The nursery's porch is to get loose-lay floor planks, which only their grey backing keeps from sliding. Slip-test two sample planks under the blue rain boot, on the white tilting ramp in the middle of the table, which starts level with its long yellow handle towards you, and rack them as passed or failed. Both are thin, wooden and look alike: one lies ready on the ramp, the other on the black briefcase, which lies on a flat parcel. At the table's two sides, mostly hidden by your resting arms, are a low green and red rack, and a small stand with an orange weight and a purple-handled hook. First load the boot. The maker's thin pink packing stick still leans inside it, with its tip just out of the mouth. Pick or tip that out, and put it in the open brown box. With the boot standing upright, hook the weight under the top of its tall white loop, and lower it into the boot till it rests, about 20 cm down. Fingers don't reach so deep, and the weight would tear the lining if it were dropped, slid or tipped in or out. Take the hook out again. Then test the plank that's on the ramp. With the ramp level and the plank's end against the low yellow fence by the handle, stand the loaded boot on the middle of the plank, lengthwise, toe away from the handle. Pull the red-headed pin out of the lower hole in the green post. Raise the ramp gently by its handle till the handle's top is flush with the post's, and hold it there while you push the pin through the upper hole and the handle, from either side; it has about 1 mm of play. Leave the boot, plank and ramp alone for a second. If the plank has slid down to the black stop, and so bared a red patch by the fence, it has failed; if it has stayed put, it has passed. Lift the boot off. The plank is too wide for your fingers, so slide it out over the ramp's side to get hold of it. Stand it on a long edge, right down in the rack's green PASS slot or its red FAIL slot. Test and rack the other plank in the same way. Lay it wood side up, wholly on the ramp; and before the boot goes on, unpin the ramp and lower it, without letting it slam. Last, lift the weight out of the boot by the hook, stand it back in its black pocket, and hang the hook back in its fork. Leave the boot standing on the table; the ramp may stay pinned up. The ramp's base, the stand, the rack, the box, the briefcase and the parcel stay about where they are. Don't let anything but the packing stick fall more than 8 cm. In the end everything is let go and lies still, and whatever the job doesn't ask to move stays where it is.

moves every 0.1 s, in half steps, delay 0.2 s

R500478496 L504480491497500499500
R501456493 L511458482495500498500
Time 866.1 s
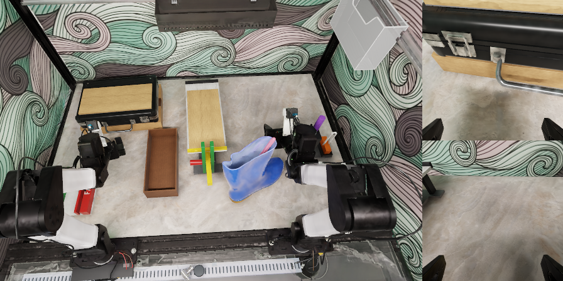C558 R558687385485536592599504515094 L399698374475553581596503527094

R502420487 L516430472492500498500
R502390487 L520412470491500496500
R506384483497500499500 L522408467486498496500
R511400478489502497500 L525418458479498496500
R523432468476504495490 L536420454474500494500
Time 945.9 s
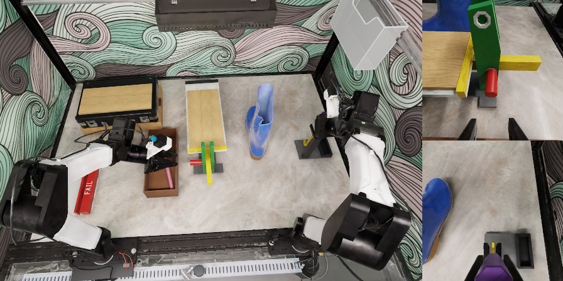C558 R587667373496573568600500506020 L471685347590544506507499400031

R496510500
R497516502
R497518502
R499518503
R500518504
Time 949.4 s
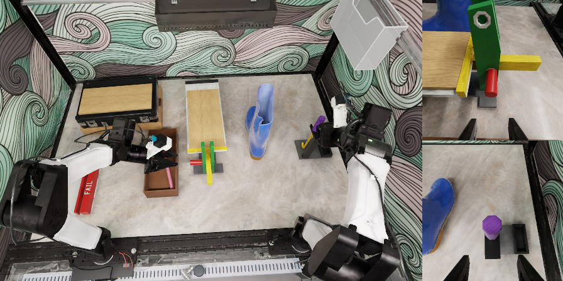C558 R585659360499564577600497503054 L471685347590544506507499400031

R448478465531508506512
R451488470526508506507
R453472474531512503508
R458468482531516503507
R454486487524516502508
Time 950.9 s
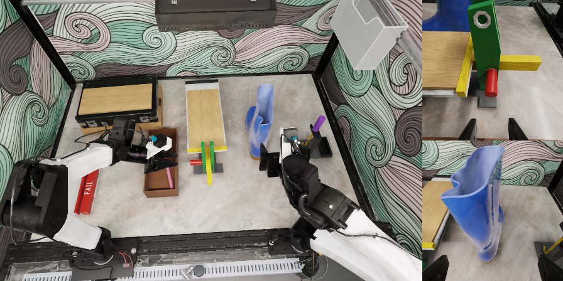C558 R545658347494533594600496508088 L471685347590544506507499400031

R497478502517520509505
R498480501516518507500
R498482501514516508500
R498486501510514506500
R497488499510512506500
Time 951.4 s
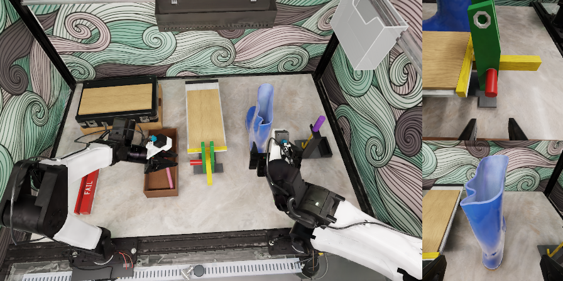C558 R541656347499527596600497502092 L471685347590544506507499400031

R497488499510510506500
R499486498510510506500
R504488500509510504500
R509488500506510503500
R512490500506510503500
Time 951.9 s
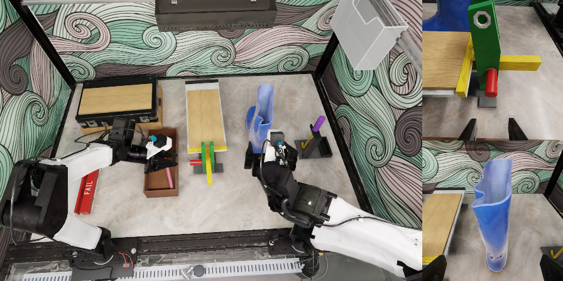C558 R538656347500524597600498501092 L471685347590544506507499400031

R511490499505508504500
R511490499504508502500
R509492500504506502500
R506494499
R504496500
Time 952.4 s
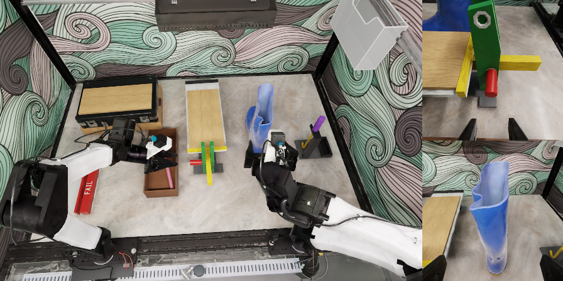C558 R539655347503523597600499498092 L471685347590544506507499400031

R502496499
hold
hold
R500508516
R500518532
R499528551
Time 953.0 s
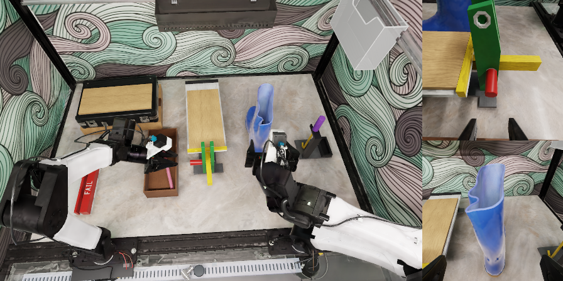C558 R539655347504522598600500496092 L471685347590544506507499400031

R492532562498494497500
R484520564499490498500
R479506565502488499500
R479496565504486502500
R479490565504486502500
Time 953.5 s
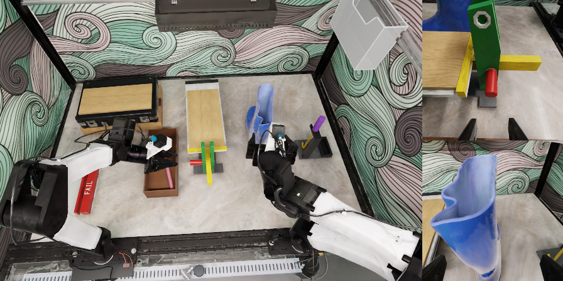C558 R542661358510524597600498491092 L471685347590544506507499400031

R480486562504486502500
R479478560506486503500
R479468544507488505500
R479468528507488505500
R481472515506490503500
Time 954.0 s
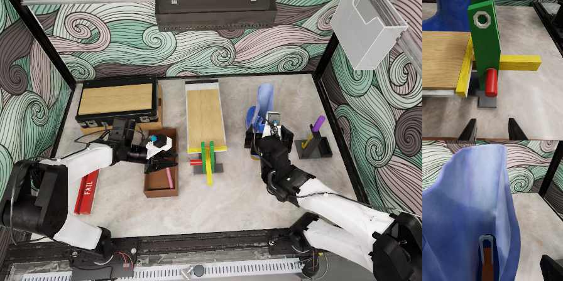C558 R542664369509526596600497492092 L471685347590544506507499400031

R485478511505492502500
R487482510505492502460
R489482509505492502460
R491484508503494501460
R497490506503498501460
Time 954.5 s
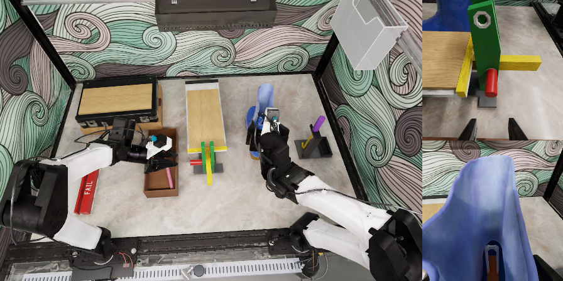C558 R540662370504524597600499496054 L471685347590544506507499400031

R500490504503500501460
R502492503501502502460
R502492503502502503460
R502470503504502502490
R504446502506502503490
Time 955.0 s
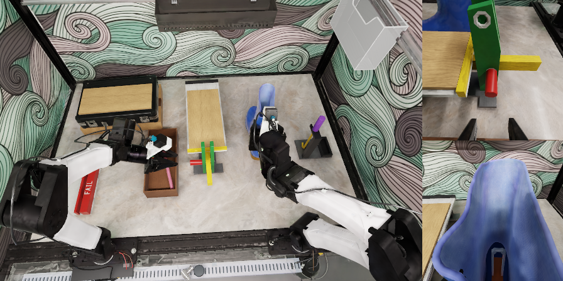C558 R539662370503524597600497498051 L471685347590544506507499400031

R503418501508502502490
R503392501514504504490
R503374498520504507490
R505360497526504510490
R506366499530504513490
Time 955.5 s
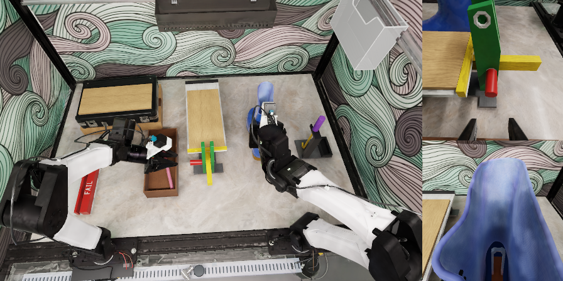C558 R539660371503531595600493499051 L471685347590544506507499400031

R504372500535504517490
R503380501538504518490
R503386501538504518490
R504384502539504520490
R504384502539504520490
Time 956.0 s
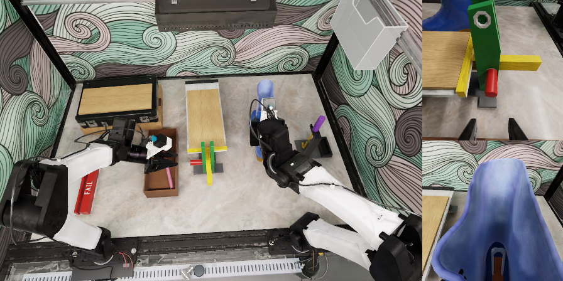C558 R539657370504535594599489500050 L471685347590544506507499400031

R503388505537506521490
R502404508533506518490
R502432508527506515490
R499460507520504511490
R496476505512502509490
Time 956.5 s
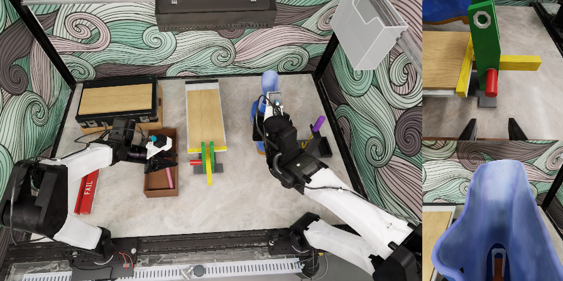C558 R541645370504524597600494497050 L471685347590544506507499400031

R493484504509500508490
R492490502506498506490
R492494502506496506490
R492498502503496505490
R495500503
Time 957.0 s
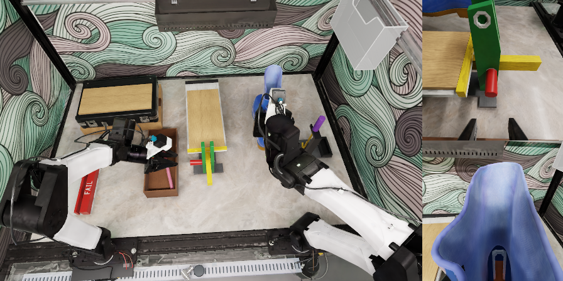C558 R541643371506520598600496495050 L471685347590544506507499400031

R494502501
R494504501
R494504501
R497502502
hold
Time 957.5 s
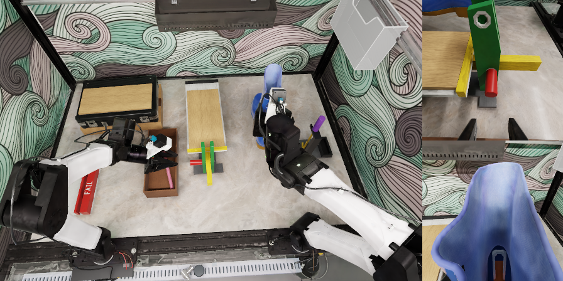C558 R540642371505519598600497496050 L471685347590544506507499400031

hold
hold
hold
R501496502
R501496502
